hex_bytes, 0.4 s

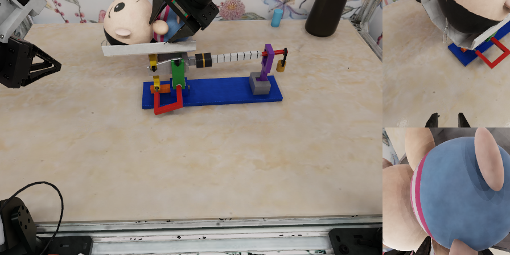R -52 259 454, -60 77 20, 70 64 -32, 43. L -250 282 375, 41 66 63, 84 1 -55, 21. Camera 481, 0 77 63, 100 1 0

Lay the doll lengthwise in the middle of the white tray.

7FB8088058027F98098A1800800800800800800C4E
